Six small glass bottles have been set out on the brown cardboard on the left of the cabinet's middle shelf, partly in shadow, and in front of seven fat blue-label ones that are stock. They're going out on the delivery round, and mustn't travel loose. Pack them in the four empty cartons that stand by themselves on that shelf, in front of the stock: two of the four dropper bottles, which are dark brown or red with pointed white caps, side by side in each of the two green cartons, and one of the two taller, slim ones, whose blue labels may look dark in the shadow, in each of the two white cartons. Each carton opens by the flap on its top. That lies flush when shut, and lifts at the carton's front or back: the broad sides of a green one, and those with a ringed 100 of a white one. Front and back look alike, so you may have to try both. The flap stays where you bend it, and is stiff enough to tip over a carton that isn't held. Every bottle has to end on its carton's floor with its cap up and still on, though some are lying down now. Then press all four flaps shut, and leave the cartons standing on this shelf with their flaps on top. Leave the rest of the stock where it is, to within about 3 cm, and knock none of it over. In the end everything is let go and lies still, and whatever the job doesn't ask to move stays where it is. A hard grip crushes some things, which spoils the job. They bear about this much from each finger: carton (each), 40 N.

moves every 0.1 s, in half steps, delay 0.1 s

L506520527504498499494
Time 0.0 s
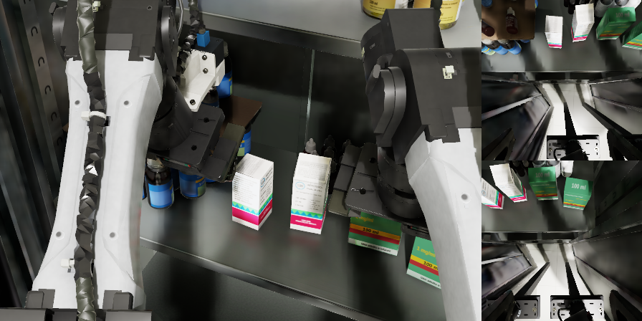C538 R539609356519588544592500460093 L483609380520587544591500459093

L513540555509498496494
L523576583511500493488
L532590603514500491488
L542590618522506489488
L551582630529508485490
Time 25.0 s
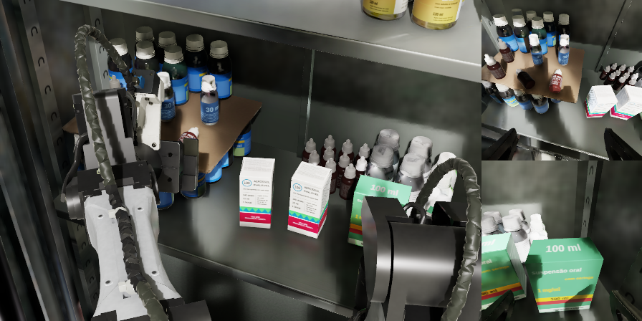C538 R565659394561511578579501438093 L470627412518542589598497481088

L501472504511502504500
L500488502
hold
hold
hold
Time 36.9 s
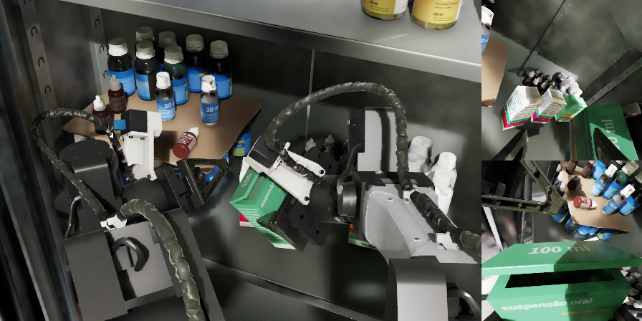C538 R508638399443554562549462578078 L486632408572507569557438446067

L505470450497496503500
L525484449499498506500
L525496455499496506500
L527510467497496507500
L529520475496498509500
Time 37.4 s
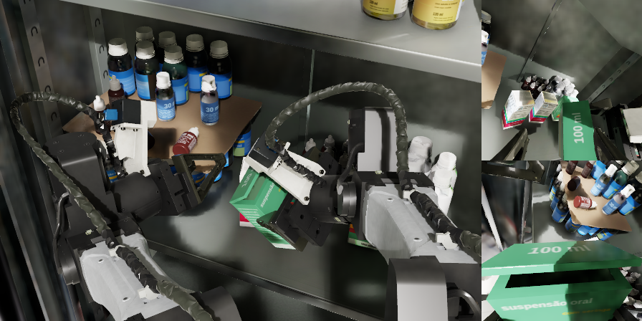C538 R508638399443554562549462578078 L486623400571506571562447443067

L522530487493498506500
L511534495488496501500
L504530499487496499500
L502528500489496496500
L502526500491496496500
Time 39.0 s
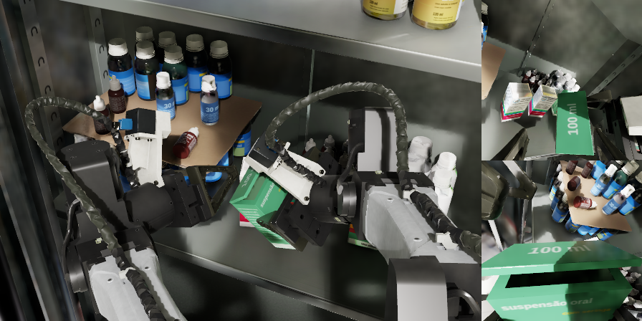C538 R508638399443554562549462578078 L490626397569511571565447445066

L520492534509494504500
L520496534509496502500
L494504538506500501500
L470504538506502501500
L454512541504498499500
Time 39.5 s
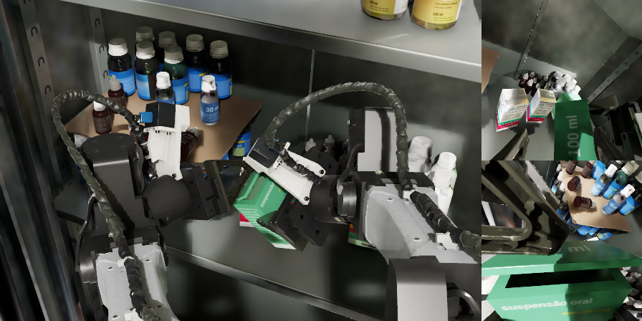C538 R508638399443554562549462578078 L494627402570511570565449443066

L454512539506498501500
L473494525511502502500
L488476511515504505500
L497466505517506504500
L499468502515504505500
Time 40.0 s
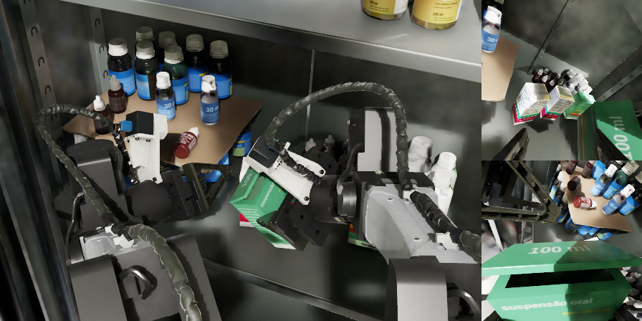C538 R508638399443554562549462578078 L487634408568513572565444449066

L499470502513504503500
L497474503511504504500
L497478503509502502500
L499486502507502503500
L500496500
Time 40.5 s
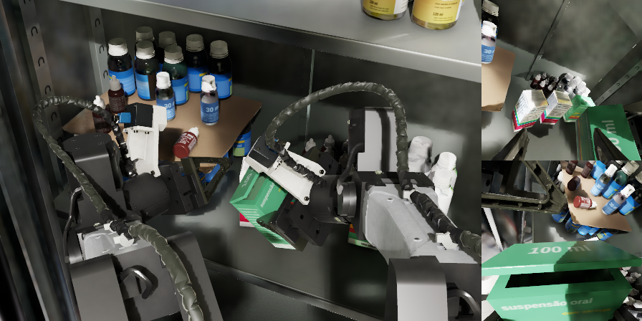C538 R508638399443554562549462578078 L487631408569510571565448444066

hold
hold
hold
hold
L487492489495502497500
L474480475491504496500
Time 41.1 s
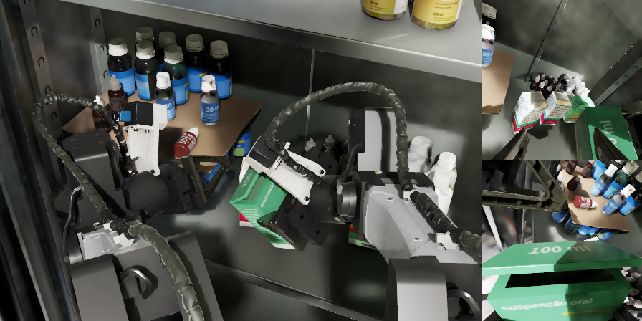C538 R508638399443554562549462578078 L487630408570510571565449443066

L486478466490502492500
L511482458491502488500
L546504450488506482500
L560520447482506475500
L568532447480508476500
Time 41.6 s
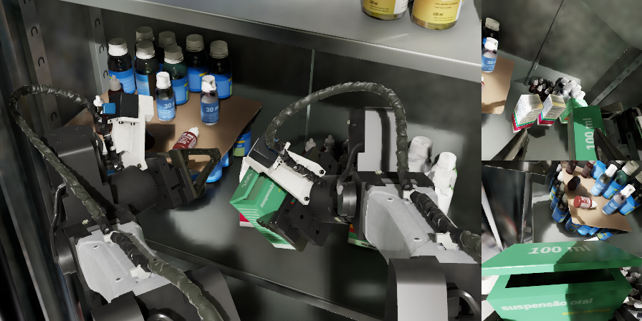C538 R508638399443554562549462578078 L486624402570507571564448443066

L563530453483508479500
L539524473487502487500
L516522490488498491500
L500518502490494492500
L499520504488494494500
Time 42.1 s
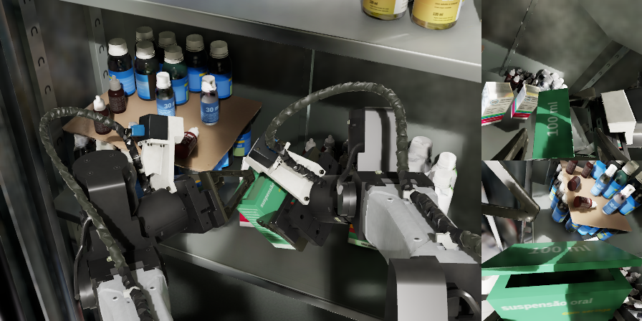C538 R508638399443554562549462578078 L495625394575504566556443440066

L499522502490496494500
L500522502491496496500
L500518500491498496500
L500510500
L500506500
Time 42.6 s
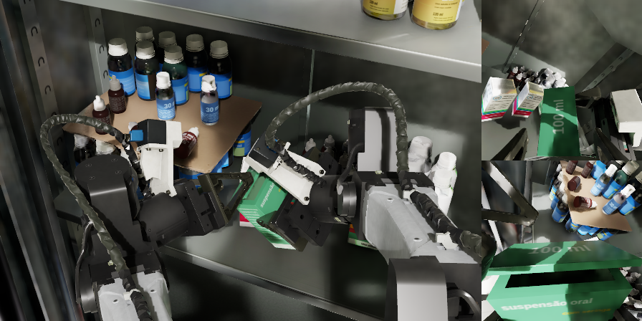C538 R508638399443554562549462578078 L495627395573505568556440443066

L502506500
L502504500
L502504500
hold
hold
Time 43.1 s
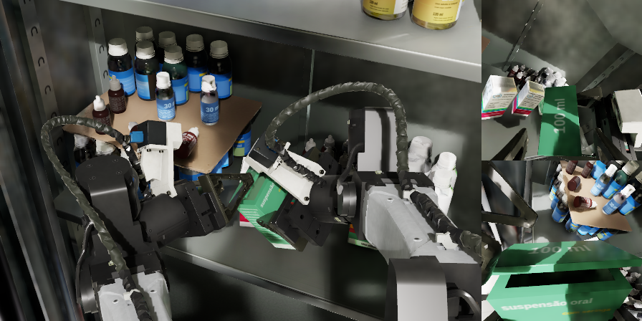C538 R508638399443554562549462578078 L495627395573506568556438445066

hold
L509502514504496501500
L518504527509492502500
L526506531509496502500
L524500533511496502500
L503496532513498501500
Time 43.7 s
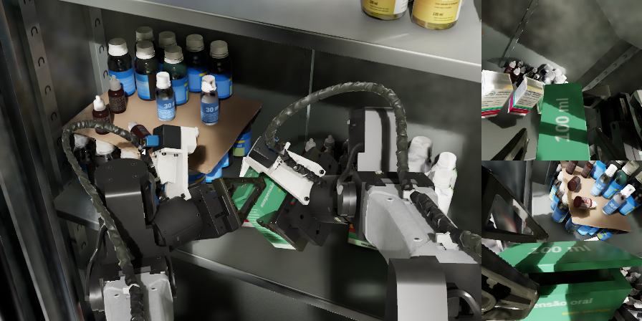C538 R508638399443554562549462578078 L500631397574507567555437445066

L490500529513500501500
L478494521511498502500
L478486511508500500500
L467480510504496501500
R498496500 L462476513505494503500
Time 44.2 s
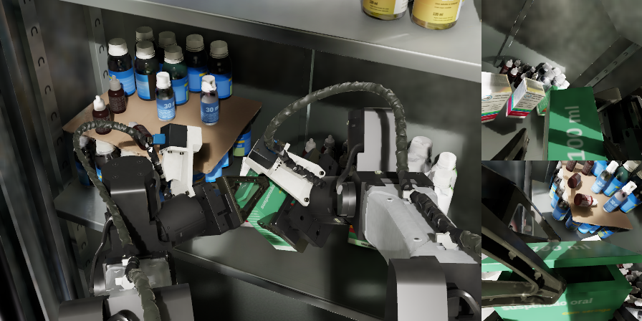C538 R508639399443555562549462579078 L500633400577506563552437442066

R500496502 L447472527507494504500
R503496503 L435476538510494506500
R500496502 L440498543505496505500
R499496502 L450520540503496503500
L474510522507500504500
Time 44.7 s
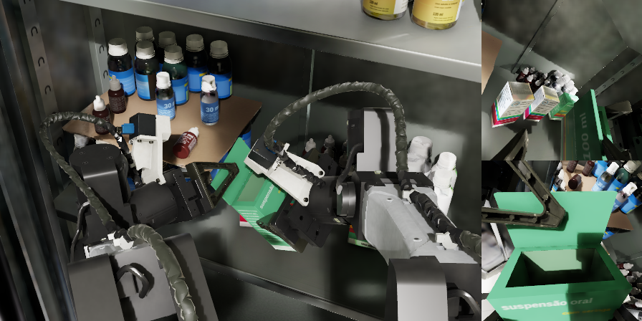C538 R508638399443554562549462578078 L490634406574507567555434448066

L486484511516502507500
L493472504518502508500
L495474503516502507500
L495478503514502507500
L495478503513502505500
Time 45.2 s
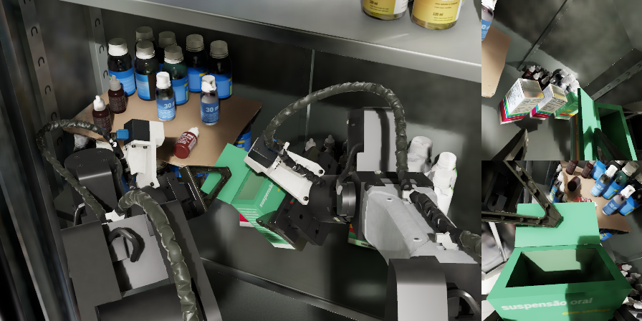C538 R508638399443554562549462578078 L488636408573508568555434449066

L495480503512502506500
L497484503509502504500
L498490500
hold
hold
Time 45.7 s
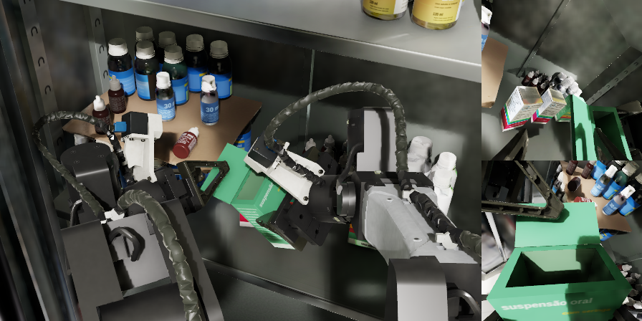C538 R508638399443554562549462578078 L487633409574506567556439444066

hold
hold
L484494485493498497494
L468486468489498498494
L440476499494476508488
L428474535496460517488
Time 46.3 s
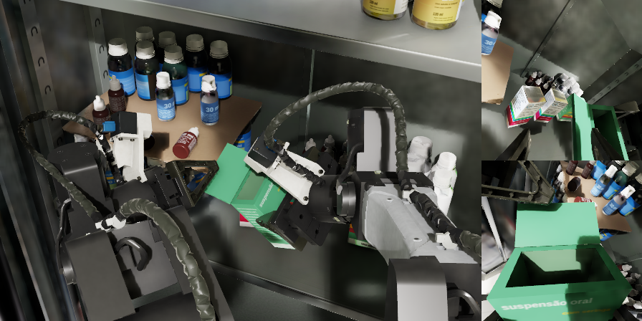C538 R508638399443554562549462578078 L483631407571506570559439446059

L413498576491446531488
L392516599487434542493
L378534612483434551500
L376548613481436558500
L378554612479442560500
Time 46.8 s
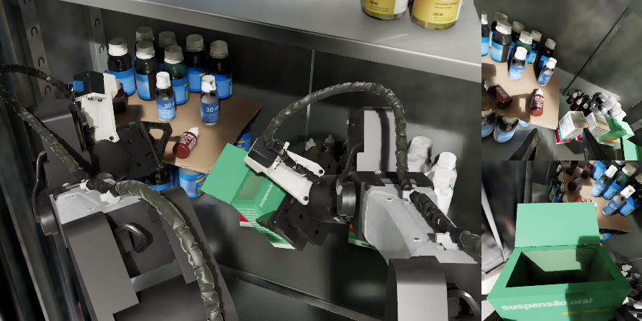C538 R508638399443554562549462578078 L465626423543519588584456469045

L378552610479442562500
L379548608479444560500
L381546606481446558500
L404540592484458545500
L427536576485468534500
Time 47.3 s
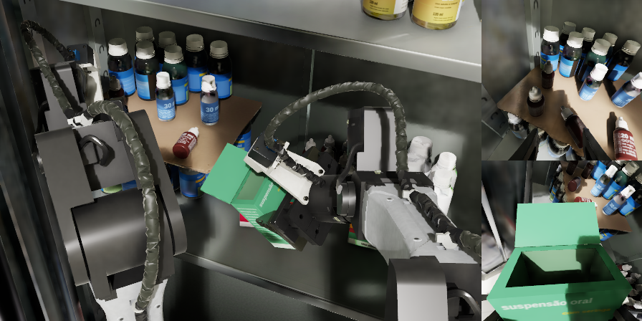C538 R508638399443554562549462578078 L443635447505538592599487500045

L458522542490478521500
L480510519495486513500
L493506504497492507500
L499506502497494503500
L500504502
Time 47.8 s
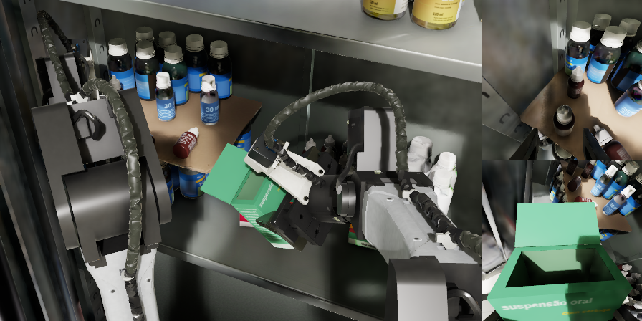C538 R508638399443554562549462578078 L436638454491541591599499510045

L502504501
L502504501
L502506501
L500504500
hold
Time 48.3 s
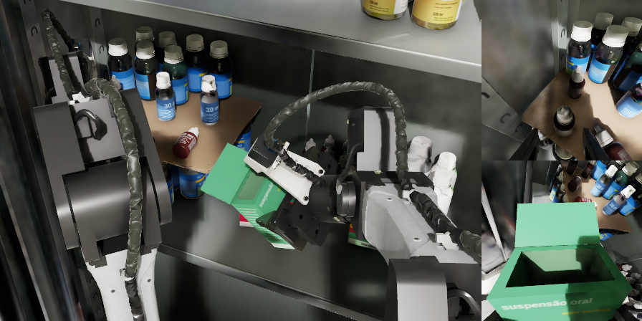C538 R508638399443554562549462578078 L436638454489542590599500512045

L502504500
hold
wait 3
L503504505500500500494
L507508513502500500494
L504508526
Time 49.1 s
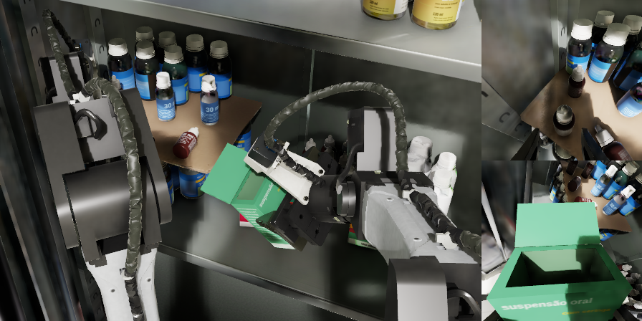C538 R508638399443554562549462578078 L437639454490543590599500512041

L498504537
L493494543
L493488539506498501500
L494486526506498501500
L495486513
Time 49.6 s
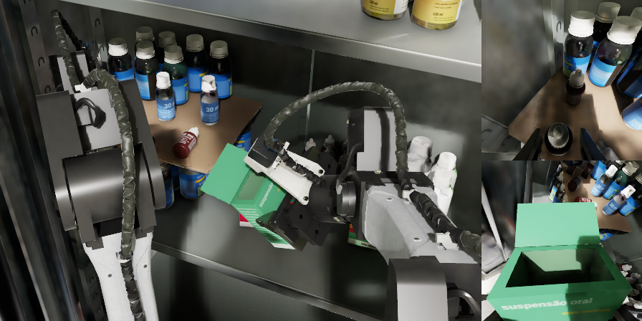C538 R508638399443554562549462578078 L437642460490544589599499511039

L497490505
L497492503
L499492502
L499492502
L499492502
L499494502
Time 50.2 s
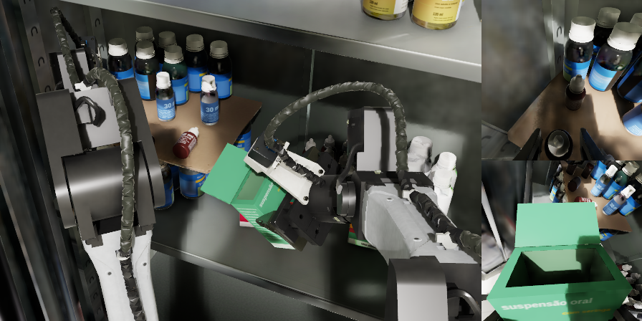C538 R508638399443554562549462578078 L437641461490543590599499511039

L499496502
hold
hold
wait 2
L500500498498502500494
L500500498498502500494
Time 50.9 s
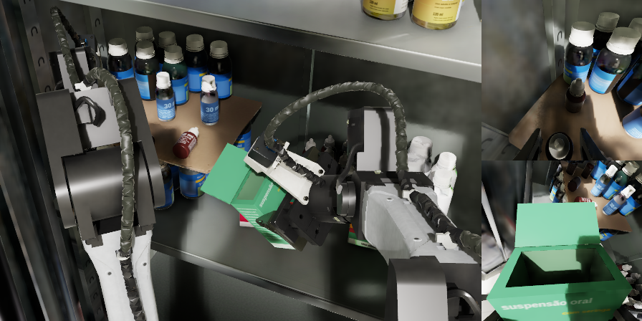C538 R508638399443554562549462578078 L437640462490542590599499511038

L500500498498500500488
L497500497499500502488
L501482487498502500488
L507464476500506498488
L511438440509512494489
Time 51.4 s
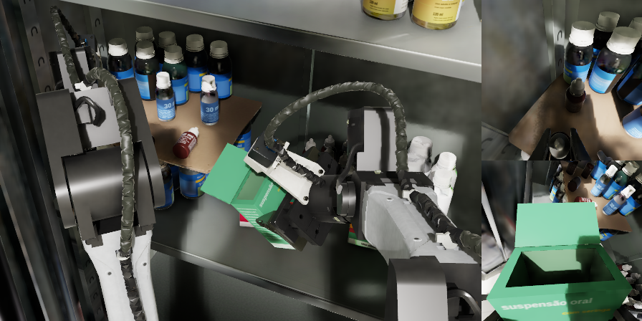C538 R508638399443554562549462578078 L437640462490543590599499511020

L515416404520520489490
L532406372525524482494
L554412362525530474494
L589424369523536468494
L610438372520542463504
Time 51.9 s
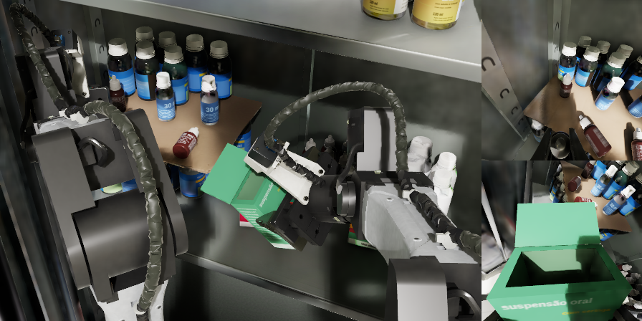C538 R508638399443554562549462578078 L439626442500533595600491503018

L621446374517542459500
L623448375515544458500
L625452377513546458500
L628458378511548458500
L631476383507552459500
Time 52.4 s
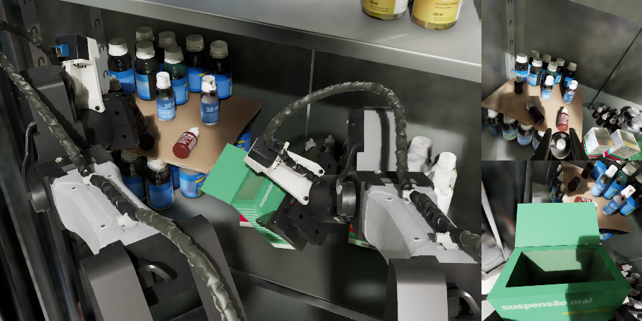C538 R508638399443554562549462578078 L460612419527515595594472478018

L630490388504556462500
L626520407497558470500
L622542425495562477500
L605558449494546485500
L586562466496528491500
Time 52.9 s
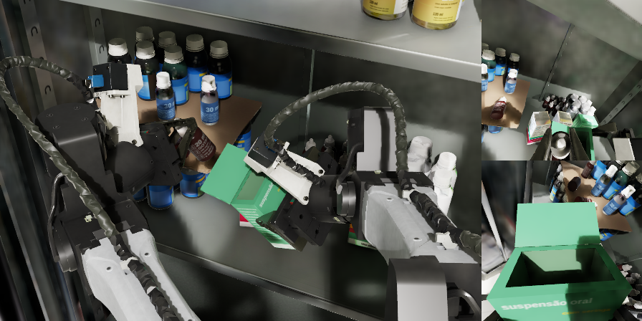C538 R508638399443554562549462578078 L482611401557504582576459449018

L552542478499512496500
L522518489
L500500498504496501500
hold
L498506499
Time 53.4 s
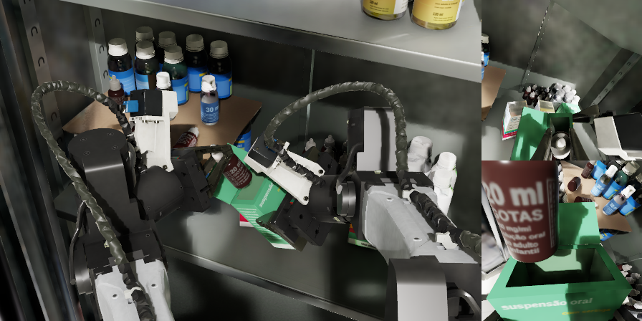C538 R508638399443554562549462578078 L492616397565504576569456443018

L500506498
L500506498
L500506498
L500504498
hold
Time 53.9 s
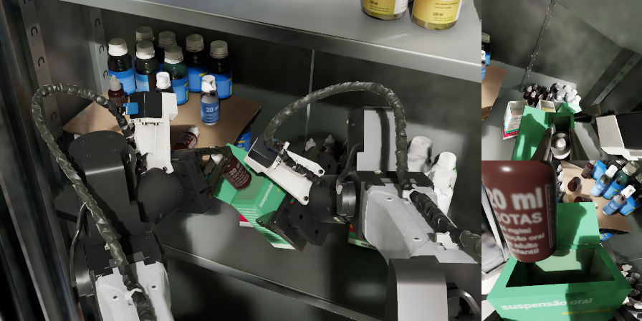C538 R508638399443554562549462578078 L492617397565504576569456443018

hold
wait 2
L502502501501498496500
L505504503503496493500
L509510504503498493500
L511512504
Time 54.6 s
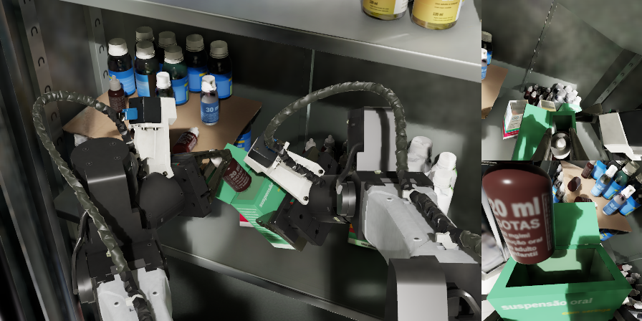C538 R508638399443554562549462578078 L492619397564502577569455444018

L515516503
L519518502500502500500
L516510500
L508502500
hold
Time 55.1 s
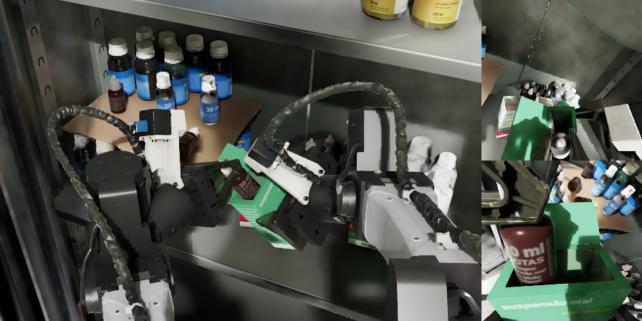C538 R508638399443554562549462578078 L494622397565502576568453443018

hold
hold
hold
hold
hold
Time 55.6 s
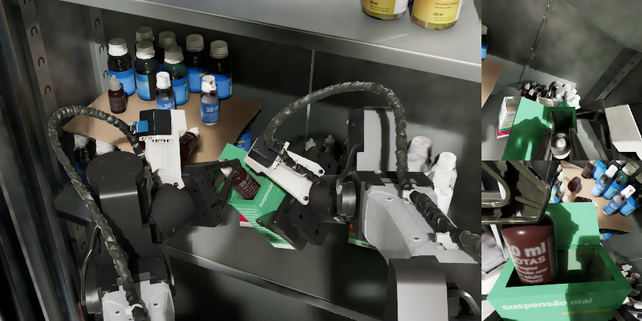C538 R508638399443554562549462578078 L495622397565502576568453444018

hold
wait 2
L505506505504498499500
L510512508505496497500
L514522509503496497500
L514524509501494496500
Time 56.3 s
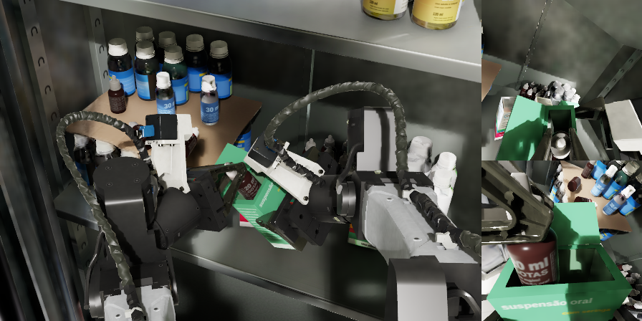C538 R508638399443554562549462578078 L497624397565501576568454442018

L516526509499496496500
L520532506497498497500
L510522506
L501508506
L499504504
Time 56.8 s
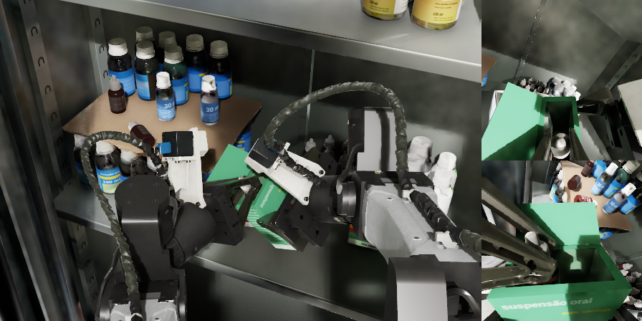C538 R508638399443554562549462578078 L501629398565500576568454442018

L499504502
L499504502
L499506502
L499504502
L499504502
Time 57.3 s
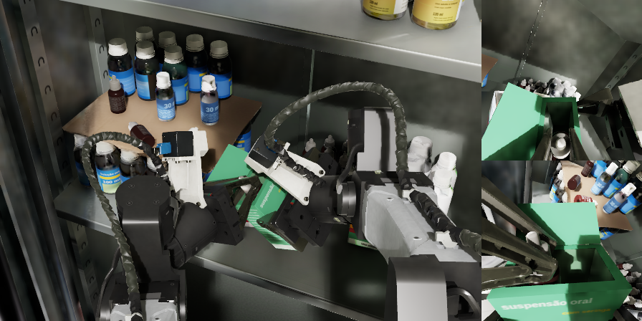C538 R508638399443554562549462578078 L501629398565500576567454443018

L500504500
hold
hold
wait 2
L500504500498500500516
L500504500498500500516
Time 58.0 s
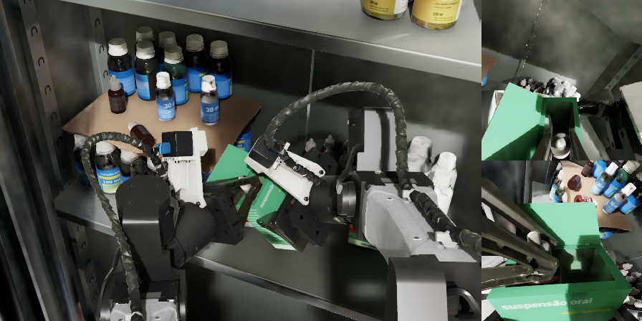C538 R508638399443554562549462578078 L501630398564500576567453443020

L500504500498502500511
L498506500
L498506500
L499506502
L499506502
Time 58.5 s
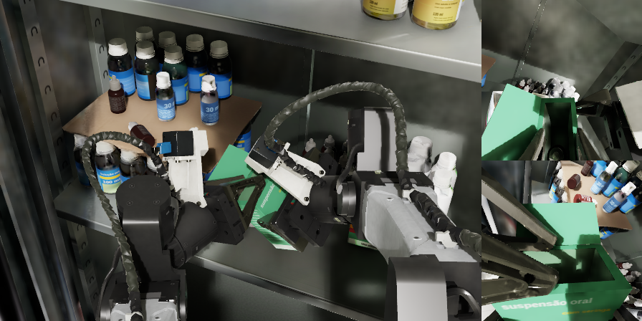C538 R508638399444554562549462578078 L501629398565499576567453442033

L499506502
L486498493492504500500
L475490481490508500500
L457476490491502504500
L450458497496500507500
L442442532499492521500
R504502501 L431436565499482533500
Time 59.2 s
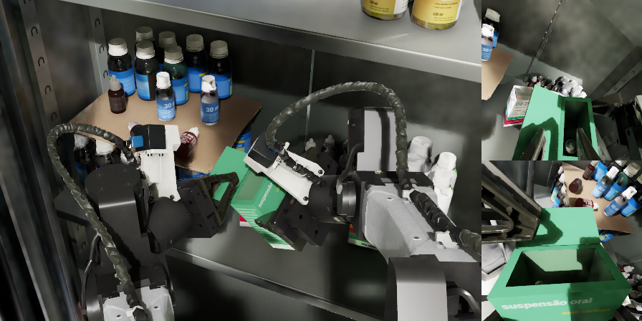C538 R508638399441553561549462579078 L491628399560506579570449451033

R504504501 L427450593499480541500
R506504501 L419466609503478547500
R506506501 L414490614503478549500
R504506501 L413498619505480548500
R504506501 L413504619507482548500
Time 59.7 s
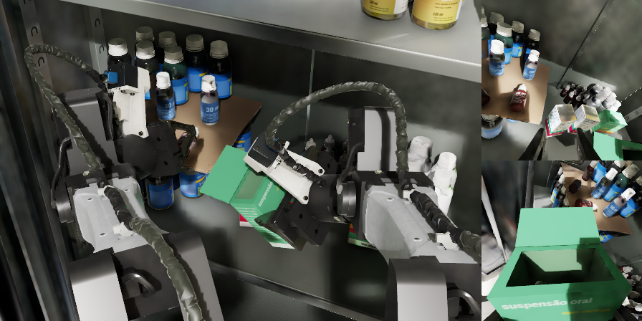C538 R508637399441553562549462579078 L475625420548526584584460464033

R504506501 L413498621511484547500
R504504501 L411502621510486545500
R502504500 L413502621510488543500
R502504500 L411500621511490540500
L411502621511492539500
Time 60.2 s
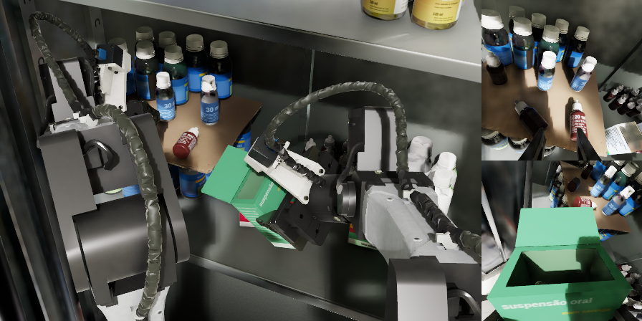C538 R508638399443553562549462578078 L459634443533540586594478473033

L411504621510494535500
L411506621509496531500
L424500606510498526500
L437494591511498522500
L463482554510500516500
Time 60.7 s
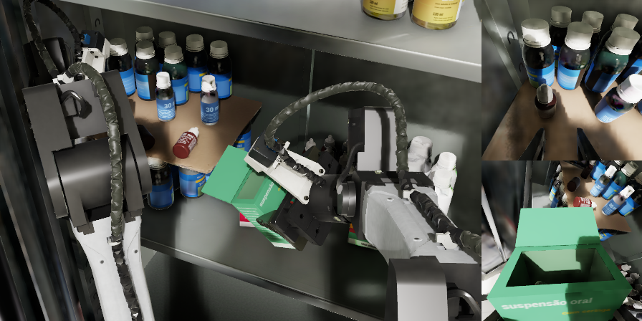C538 R508638399443553562549462578078 L442642466524545586597493477033

L482472531511500512500
L495468513510502508500
L497468513512502506500
L497466513512500506500
L497466515512500506500
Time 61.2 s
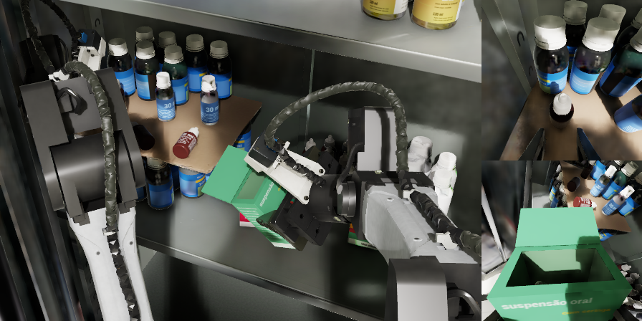C538 R508638399443553562549462578078 L439643469522546586597496477033

L497468513512500506500
L496472511510500506500
L500482508507500504500
L501490504
L502494501
